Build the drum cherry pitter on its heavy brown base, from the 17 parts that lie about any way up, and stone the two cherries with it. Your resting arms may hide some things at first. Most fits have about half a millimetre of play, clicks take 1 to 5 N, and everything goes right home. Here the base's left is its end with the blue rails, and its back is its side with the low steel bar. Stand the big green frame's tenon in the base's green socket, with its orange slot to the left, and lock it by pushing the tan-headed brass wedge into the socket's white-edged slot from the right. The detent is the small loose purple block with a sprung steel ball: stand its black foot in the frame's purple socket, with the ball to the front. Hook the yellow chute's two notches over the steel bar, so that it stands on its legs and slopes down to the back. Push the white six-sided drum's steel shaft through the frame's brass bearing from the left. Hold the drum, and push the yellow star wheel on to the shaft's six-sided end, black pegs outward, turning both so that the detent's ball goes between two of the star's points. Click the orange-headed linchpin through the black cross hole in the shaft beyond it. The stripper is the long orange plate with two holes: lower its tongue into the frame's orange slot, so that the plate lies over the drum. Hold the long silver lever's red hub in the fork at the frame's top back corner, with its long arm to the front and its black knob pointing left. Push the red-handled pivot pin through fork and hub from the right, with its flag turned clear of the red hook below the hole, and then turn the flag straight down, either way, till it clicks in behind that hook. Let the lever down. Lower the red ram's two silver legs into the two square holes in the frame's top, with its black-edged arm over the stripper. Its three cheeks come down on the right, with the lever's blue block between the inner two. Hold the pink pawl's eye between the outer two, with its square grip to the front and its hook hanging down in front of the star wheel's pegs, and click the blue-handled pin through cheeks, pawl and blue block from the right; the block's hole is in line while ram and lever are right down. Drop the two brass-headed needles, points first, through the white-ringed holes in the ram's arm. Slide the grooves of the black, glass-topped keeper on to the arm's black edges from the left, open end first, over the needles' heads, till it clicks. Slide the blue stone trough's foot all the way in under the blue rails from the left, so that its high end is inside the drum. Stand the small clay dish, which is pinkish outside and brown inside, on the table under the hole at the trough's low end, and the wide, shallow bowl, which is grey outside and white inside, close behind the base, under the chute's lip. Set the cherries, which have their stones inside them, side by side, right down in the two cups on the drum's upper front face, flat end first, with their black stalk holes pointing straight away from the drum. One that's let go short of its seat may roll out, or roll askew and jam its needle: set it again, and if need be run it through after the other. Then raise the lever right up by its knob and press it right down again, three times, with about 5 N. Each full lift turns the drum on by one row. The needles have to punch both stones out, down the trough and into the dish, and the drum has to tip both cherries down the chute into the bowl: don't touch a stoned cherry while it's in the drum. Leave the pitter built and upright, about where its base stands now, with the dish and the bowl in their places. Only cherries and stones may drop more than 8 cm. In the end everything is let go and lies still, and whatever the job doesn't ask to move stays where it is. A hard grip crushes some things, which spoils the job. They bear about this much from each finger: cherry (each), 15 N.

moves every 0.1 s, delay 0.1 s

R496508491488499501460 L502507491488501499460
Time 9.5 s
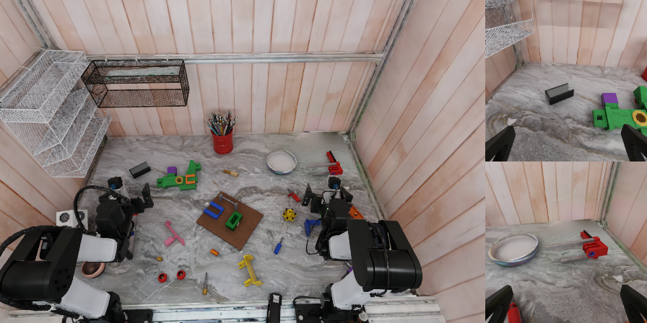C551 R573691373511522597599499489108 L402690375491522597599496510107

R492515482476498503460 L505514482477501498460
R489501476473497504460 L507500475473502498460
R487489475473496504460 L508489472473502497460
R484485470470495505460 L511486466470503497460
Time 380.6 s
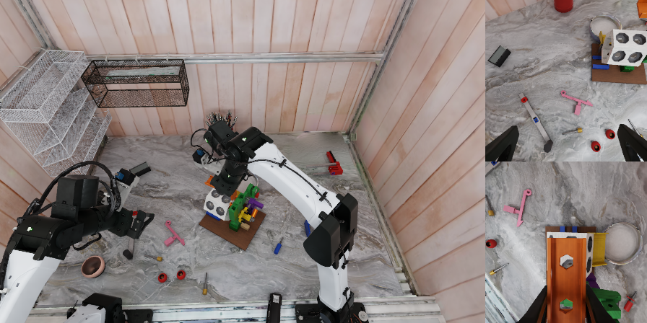C551 R486665358471594516548500588033 L427660337531576557589497455099

R496495508505501507490
R499493505504501505490
R503498501502501503490
R504501500
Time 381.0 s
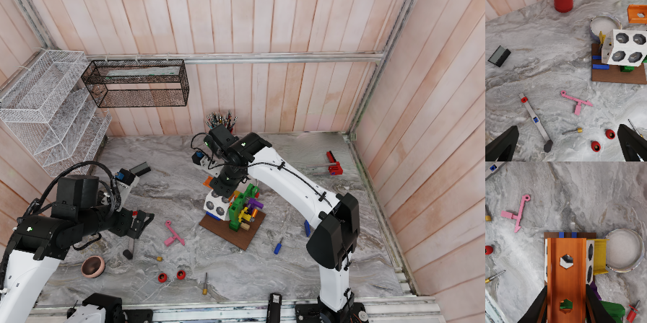C551 R485666359468593518547499588033 L427660337531576557589497455099

R505503499500501501490
R505501500
R504497501
R503496501
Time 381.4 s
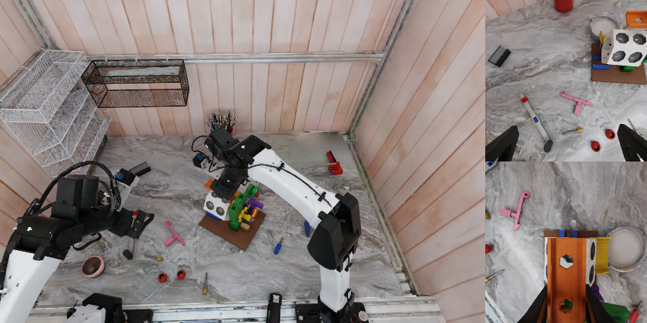C551 R485668359469593517547500588033 L427660337531576557589497455099

R504495501
R504495501
R504495501
R504495501
R504495501
R504495501
R504495500
R504495501
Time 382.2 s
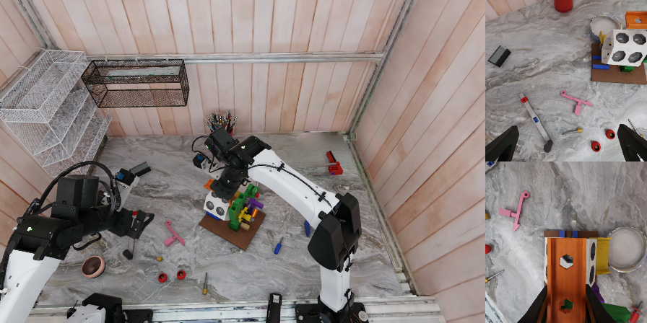C551 R485668358468593518548500588033 L427660337531576557589497455099

R502496501
R501498501
hold
hold
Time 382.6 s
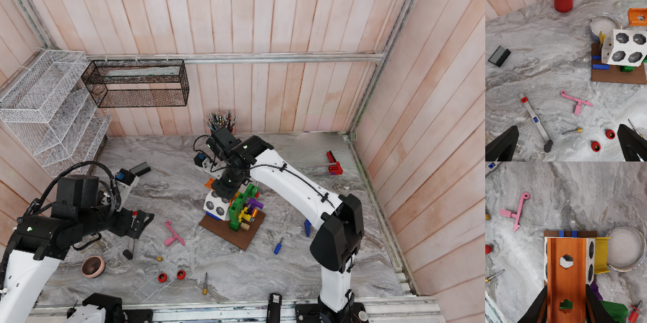C551 R486667359467593518548500588033 L427660337531576557589497455099

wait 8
R501503500
R501506501
R501508502
R500507503
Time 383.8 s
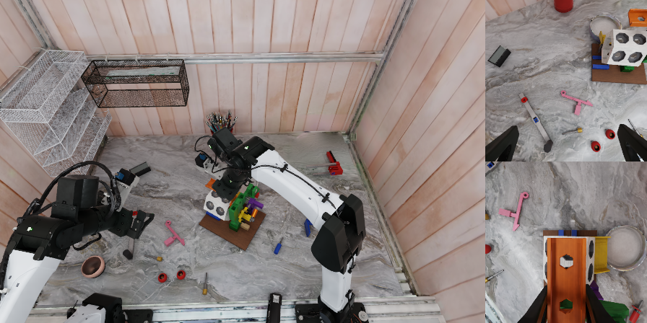C551 R486668359467593518548500588033 L427660337531576557589497455099

R500504502
hold
hold
hold
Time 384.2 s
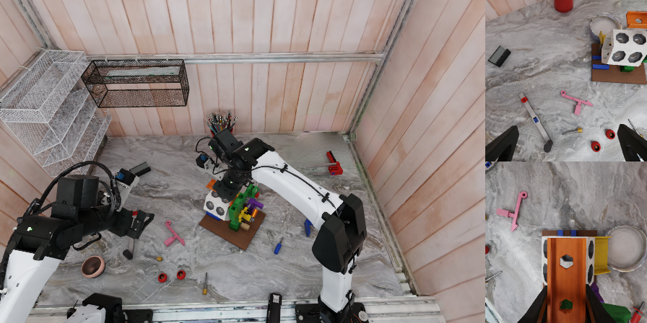C551 R486669359467593518549500587033 L427660337531576557589497455099

hold
R499497500
R500493499
R500493499
R500493499
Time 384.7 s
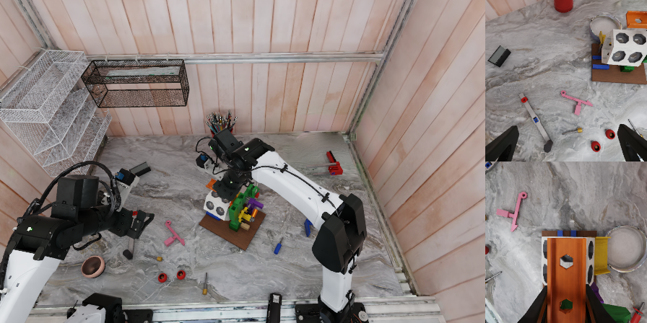C551 R486669359467593519549500587033 L427660337531576557589497455099

R499495499
R499495499
R499497500
hold
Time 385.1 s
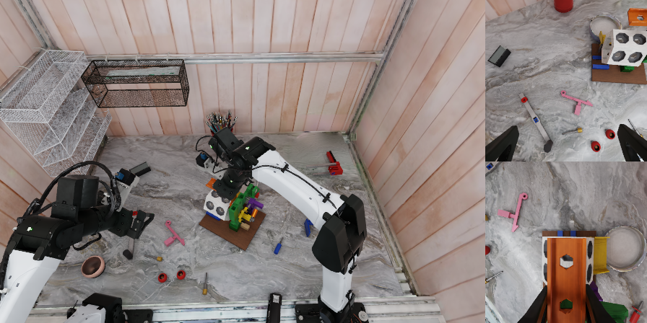C551 R486668359467592519549500587033 L427660337531576557589497455099

hold
hold
hold
hold
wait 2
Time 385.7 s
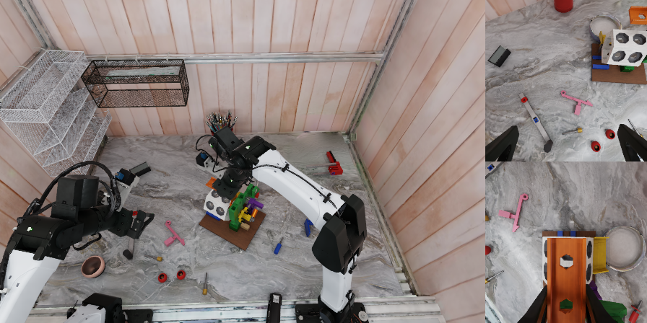C551 R486667359466592519549500587033 L427660337531576557589497455099

R500502500
R500502500
hold
R499502501
R499502501
R499502501
R500503501
